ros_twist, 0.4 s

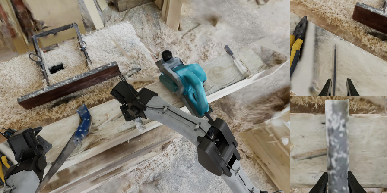R 381 72 51, 32 12 -94, 37 -93 0, 34. L 253 459 61, 43 49 -76, 76 -65 1, 27. Camera 64 43 806, 45 -3 -89, -7 -100 0

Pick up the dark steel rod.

right_twist: {linear: {x: 0.003, y: 0.007, z: -0.054}, angular: {x: 0.02, y: -0.01, z: -0.01}}
right_gripper: {position: 0.000}
left_twist: {linear: {x: 0.001, y: -0.001, z: 0.001}, angular: {x: -0.01, y: 0.00, z: 0.00}}
left_gripper: {position: 0.026}
